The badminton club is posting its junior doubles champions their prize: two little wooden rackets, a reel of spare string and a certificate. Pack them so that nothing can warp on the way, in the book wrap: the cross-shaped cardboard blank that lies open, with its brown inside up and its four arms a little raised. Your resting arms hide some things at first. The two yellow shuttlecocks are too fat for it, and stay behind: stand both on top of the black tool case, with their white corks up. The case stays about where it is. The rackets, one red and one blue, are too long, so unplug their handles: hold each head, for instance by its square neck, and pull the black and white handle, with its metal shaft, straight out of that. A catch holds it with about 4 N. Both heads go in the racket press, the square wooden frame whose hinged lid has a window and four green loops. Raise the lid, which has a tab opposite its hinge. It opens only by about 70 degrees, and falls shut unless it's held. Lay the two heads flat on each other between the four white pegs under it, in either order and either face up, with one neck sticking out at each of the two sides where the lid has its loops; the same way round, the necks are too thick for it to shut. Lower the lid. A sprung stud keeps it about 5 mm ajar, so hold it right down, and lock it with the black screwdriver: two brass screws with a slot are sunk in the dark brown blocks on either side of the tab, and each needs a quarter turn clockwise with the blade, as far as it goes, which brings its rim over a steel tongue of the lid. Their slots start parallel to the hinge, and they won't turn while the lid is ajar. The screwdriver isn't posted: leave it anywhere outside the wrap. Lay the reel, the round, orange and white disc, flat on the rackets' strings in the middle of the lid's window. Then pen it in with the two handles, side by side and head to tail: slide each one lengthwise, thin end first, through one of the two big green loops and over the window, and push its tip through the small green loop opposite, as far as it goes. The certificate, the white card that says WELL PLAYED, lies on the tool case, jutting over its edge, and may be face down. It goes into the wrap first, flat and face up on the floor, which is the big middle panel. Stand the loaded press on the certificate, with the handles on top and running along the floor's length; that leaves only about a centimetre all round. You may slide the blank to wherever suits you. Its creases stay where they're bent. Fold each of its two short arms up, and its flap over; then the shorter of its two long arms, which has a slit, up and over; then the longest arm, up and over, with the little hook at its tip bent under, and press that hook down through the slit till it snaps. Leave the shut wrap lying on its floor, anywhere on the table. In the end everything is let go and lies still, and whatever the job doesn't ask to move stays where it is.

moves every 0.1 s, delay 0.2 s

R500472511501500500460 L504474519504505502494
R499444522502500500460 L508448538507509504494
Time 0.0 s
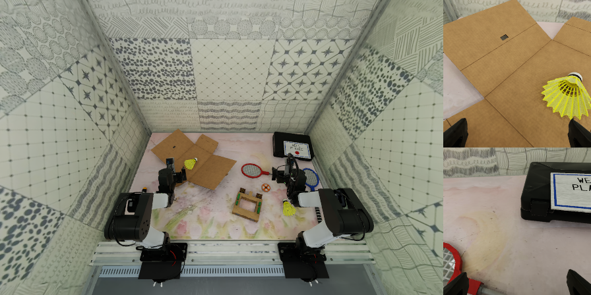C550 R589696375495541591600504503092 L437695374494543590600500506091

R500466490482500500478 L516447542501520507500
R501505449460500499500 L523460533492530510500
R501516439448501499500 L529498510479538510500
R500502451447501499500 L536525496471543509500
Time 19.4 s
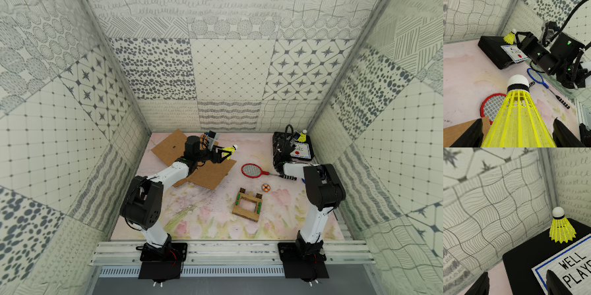C550 R594667409536512593583541463054 L512657375592519533538450422063

R423475462503454534500
R422480458499454533500
R422480457495454532500
R423479455492454531500
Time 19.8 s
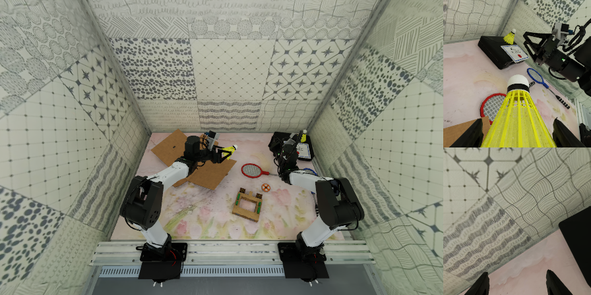C550 R574660399491511599573569499054 L512657375592519533538450422063

R423475454489454530500
R424473452487453529500
R426478449483454527500
R429480447481454525500
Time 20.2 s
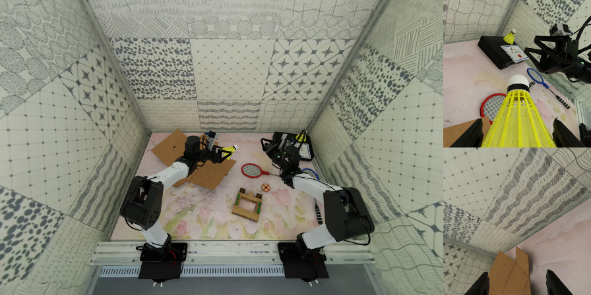C550 R553656389449511585545588516054 L512657375592519533538450422063

R442485450482462520500
R455491456484469515500
R473494470489480509500
R485493481495487506500
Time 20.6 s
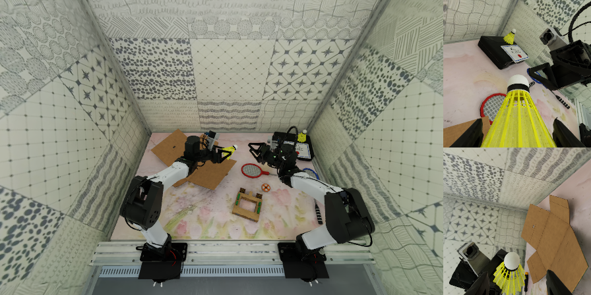C550 R535654376419511558520597510054 L512657375592519533538450422063

R493492489499493503500
R495492492501495502500
R496491494502496501500
R497491494503497501500
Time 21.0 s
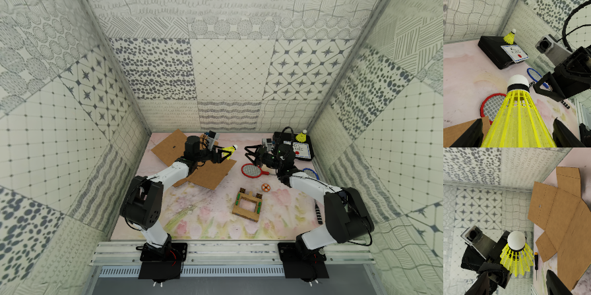C550 R532654373414511550516599504054 L512657375592519533538450422063

R497491495503498501500
R498493496
R499493497
R500493498
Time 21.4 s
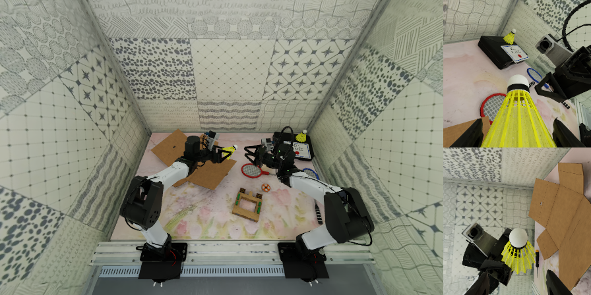C550 R531654372413511548515599505054 L512657375592519533538450422063

R501494498
R501494499
R501496499
hold
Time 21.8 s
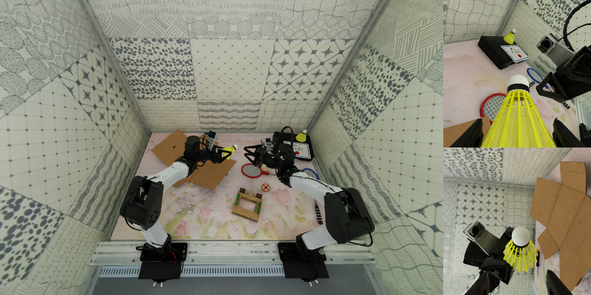C550 R531652372413510548514599506054 L512657375592519533538450422063

hold
R500502500
R500502500
R500502500
R500503500
R500502500
R500502500
R500502500
R500502500
R500502500
R500502500
R496504505
R491506509499498499500
R482509518499497499500
R475510527500496498500
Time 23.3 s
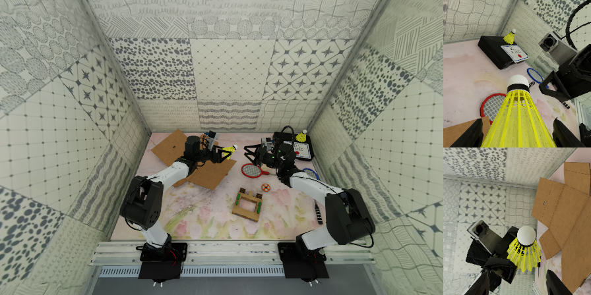C550 R530652371412509548514599507054 L512657375592519533538450422063

R473508527501497499500
R475505523
R482502517
R487500515
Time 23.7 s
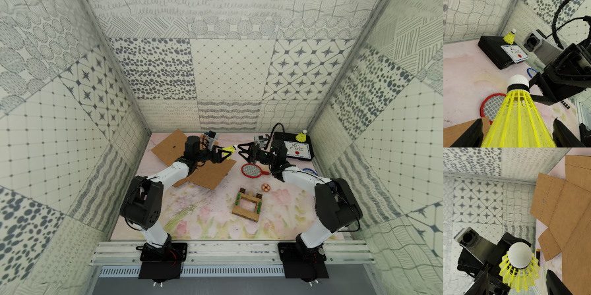C550 R522655377410511543515599506054 L512657375592519533538450422063

R493499513
R497500511
R498501510
R499501509
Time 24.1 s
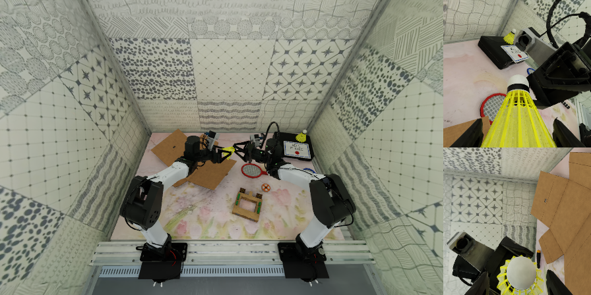C550 R519655379410510543515599507054 L512657375592519533538450422063

R499502509
R498501508
R499501507
R500500504
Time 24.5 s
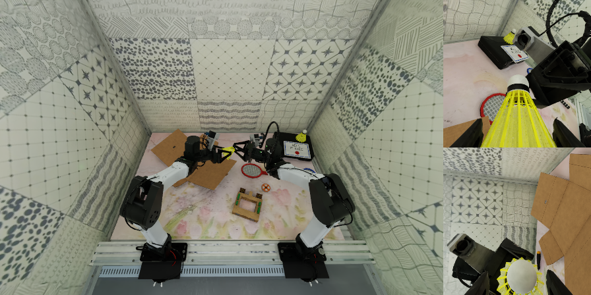C550 R518655380411510544515599507054 L512657375592519533538450422063

hold
hold
hold
R500500500500500499465
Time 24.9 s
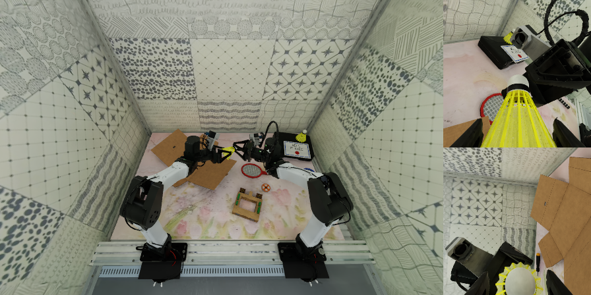C550 R518655381411510544515599508054 L512657375592519533538450422063

R500501500500500500465
R500501500499500500482
R500500499499500500495
R500500499499500500495
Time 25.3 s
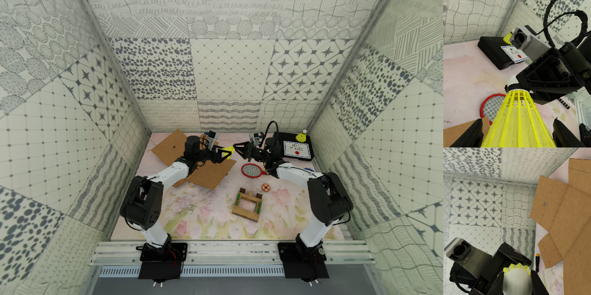C550 R518655381411510544515598508024 L512656375593519533538450422063

R500500499499500500495
R500500500499500500505
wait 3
L500501500499500500528
L500501501499500500528
L500500501500500500517
hold
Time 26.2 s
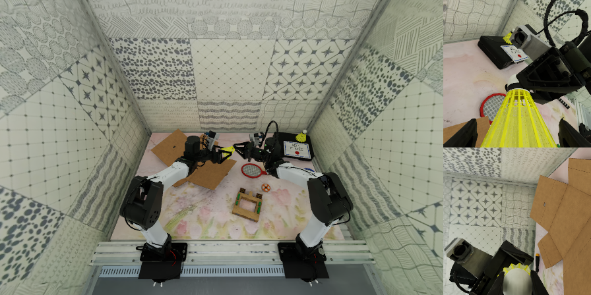C550 R518655381411511544516598508024 L512657375592519533538449423090

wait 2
L498498500
L496498499
L482495494
L468492488
L451492482499498500467
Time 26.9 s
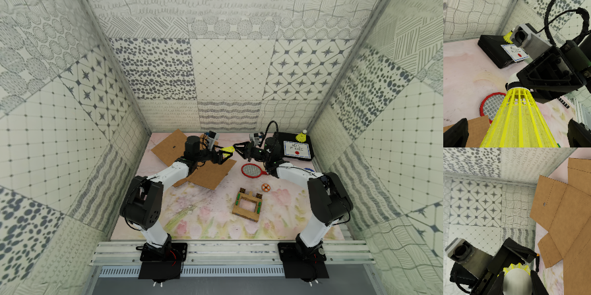C550 R518655381411511544516599507024 L512657374593520532538449423090

L443491478497497500467
R506498504503502499500 L441504477488490502482
R511497508505504497500 L441518478479484503500
R530495522510510492500 L439533480470477503500
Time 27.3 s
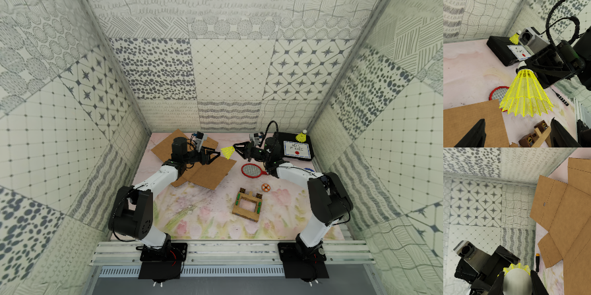C550 R518655381411511544515599507024 L494654371590520539544447427058

R547493535516515486500 L436541483464472503500
R564489547520521481500 L433542487462468503500
R570488550522522477500 L432540489462466503500
R570489549521522473500 L431538489462465502500
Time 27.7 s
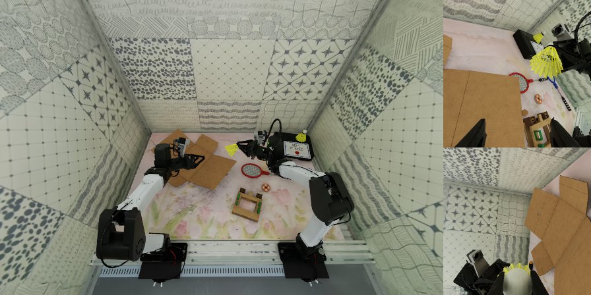C550 R529655390418514556525596514024 L473661366577535553561433457058

R570491548519521471500 L430537488463465501500
R571495548516521469500 L428533488464465500500
R572502549513521467500 L427530489465465500500
R574508550509521466500 L429541484462466499500
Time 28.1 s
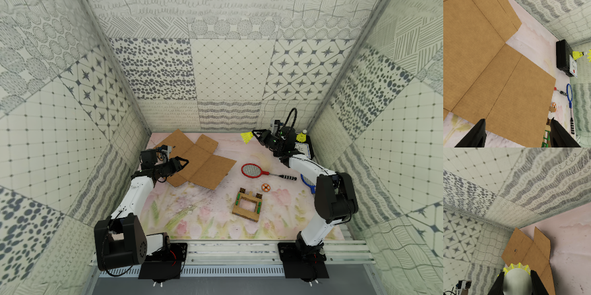C550 R550647406436516576551582525024 L451671364555556562568427506058

R574509549507521465500 L431553477458466497500
R575512547503520464500 L447554472461472496500
R576516544500520463500 L462547471467478495500
R577522541496519462500 L481528478479487497500
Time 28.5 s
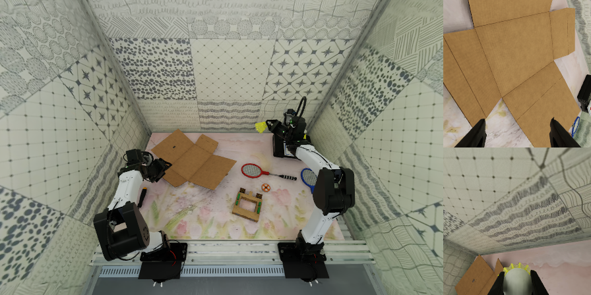C550 R572645422460522589577560520024 L428683361536577553557437552058

R578527539493519462500 L490514486487492498500
R576538535488517463500 L496505492493496499500
R575547531483516464500 L497503495495497499500
R560564517479512471500 L497503496496497499500
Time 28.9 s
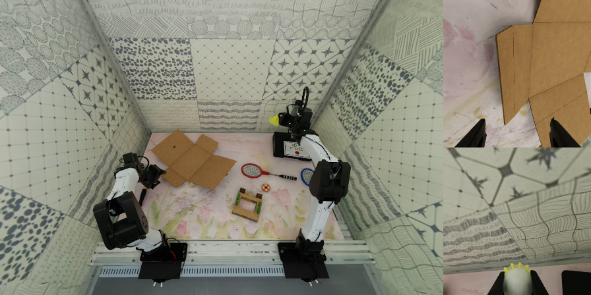C550 R594647437487530594595530504024 L424689356533583545550444566058

R546577504476509478500 L497503496496497499500
R528564495480505486500 L497503497496498500500
R517540495487503492500 L498502498
R511521497494502495500 L499501499
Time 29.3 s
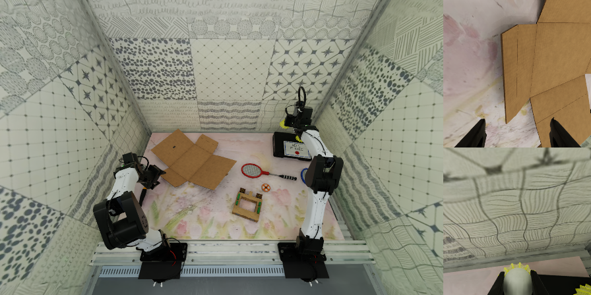C550 R608664442505548587599507491024 L424690356533584543549446569058

R509514499498501496500
R509522500499501497500
R508532500
R508537499
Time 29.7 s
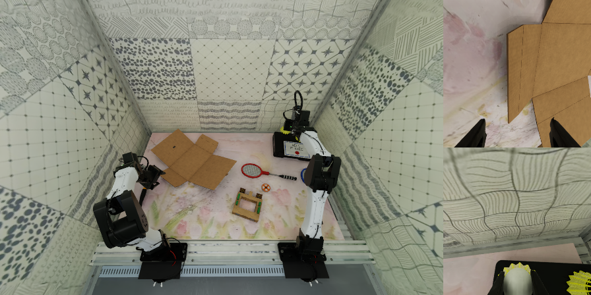C550 R608668441507551586599504490024 L424690355532585542548447570058

R507534500
R508526502
R507522502
R507519501
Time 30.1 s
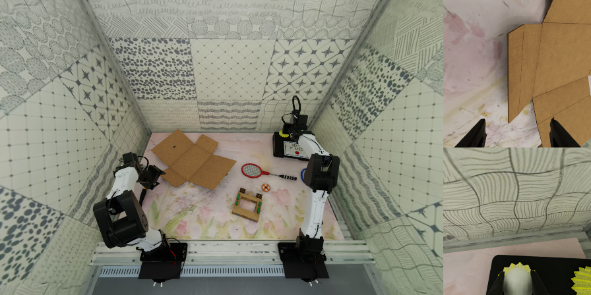C550 R609676441507552585599503490024 L424690355532585542548447570058

R507518500
R507517500
R507517499
R506516499
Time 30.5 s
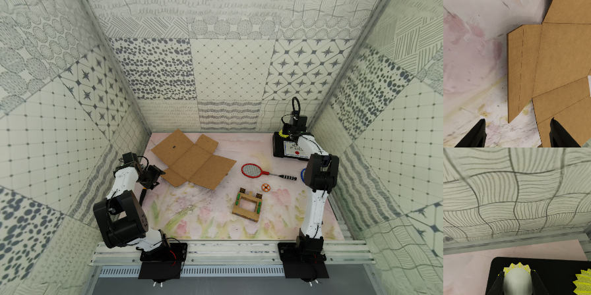C550 R609676441507551586599503490024 L424690355532585542548447570058

R506511499
R504504499
R502498500
R500497500
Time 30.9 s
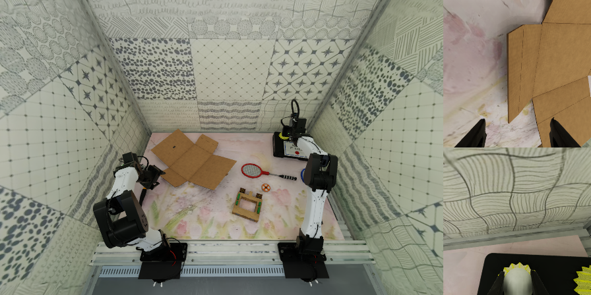C550 R610681441508553584599502489024 L424690355532585542548447570058

R499496500
R499497500
R499497500
R499497500
R499497500
R499497500
R499497500
R499497500
R499497500
R499497500
R499497500
R499497500
R499498500
R499497500
R499497500
R500498500
R499498500500500500531 L501504503
R499498500500500500531 L502509505
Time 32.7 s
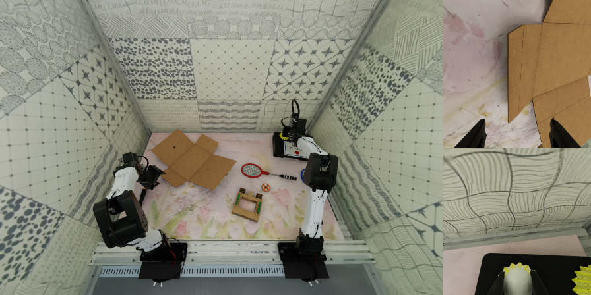C550 R611681441508553585599501489024 L424690355532585542548447570058

R499496498500500500518 L504517510
R499495496 L507525513
R498485485 L510529513
R496476473 L510531510
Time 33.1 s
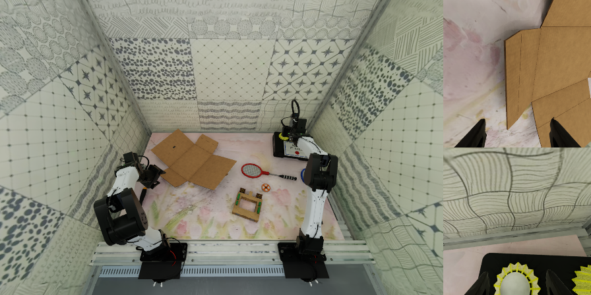C550 R611681441508553585599501489054 L424693358533585542549447569058

R496460466505500495485 L506524508
R497447467511499490485 L504518506
R500462466510498477491 L502512503
R502482465506497465500 L502509499
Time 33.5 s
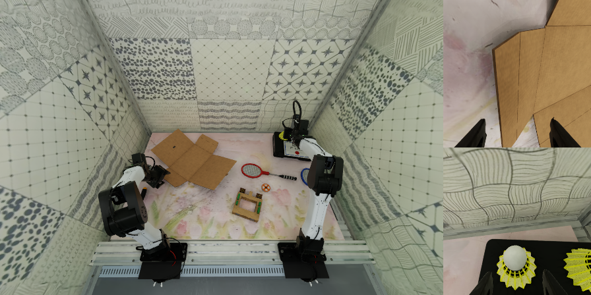C550 R610675430510552585599499489040 L427700362533585542549447569058

R503503463500497456500 L502508496
R502511462497497451500 L502508495
R505509461496498449500 L502508494
R507501460496500447500 L502508494
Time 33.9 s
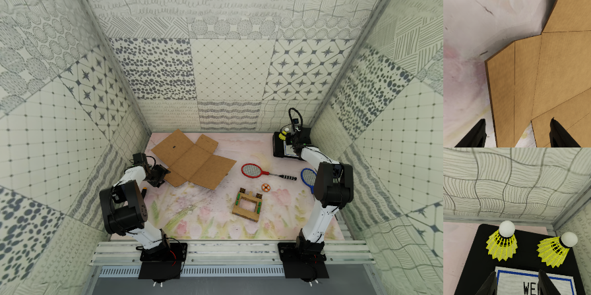C550 R610675417523547585594465494039 L426700363532584544549446568058

R508496461495501447500 L502507495
R508495460493502448500 L502504497
R509502457488503449500 L501502499
R510509453484504450500
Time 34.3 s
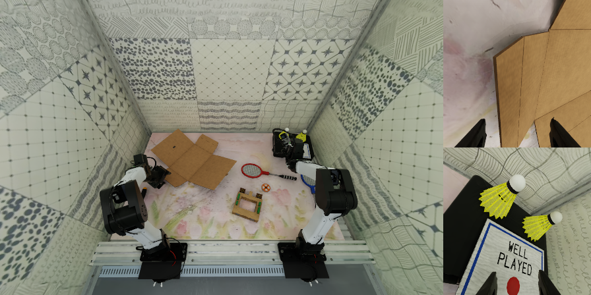C550 R610682402541539583565424503039 L427702362532585542548447570058

R509509460483505458500
R509507468485505465500
R508497483492504478500
R506495491496503487500
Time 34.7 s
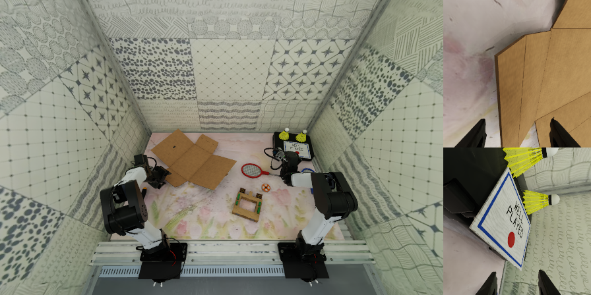C550 R611688389557532576528406519039 L427702362532585542548447570058

R504497495498502493500
R501499497499501496500
R500501497
R500501497
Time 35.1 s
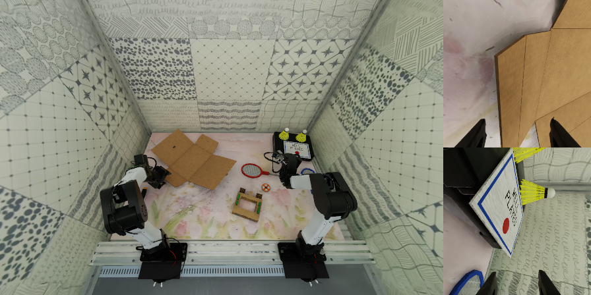C550 R613686388561528574518404521039 L427702362532585542548447570058

R499502497
R499502498
hold
hold
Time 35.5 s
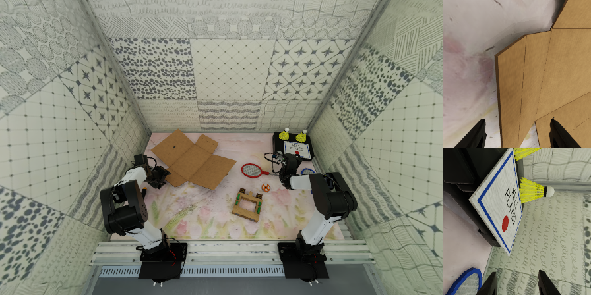C550 R613686387562528573517404522039 L427702362532585542548447570058

hold
hold
R502505502501496499500 L500500500501500500460
R504509504503493498500 L500500500501500500460
R508518510506485497500 L500499500501500500461
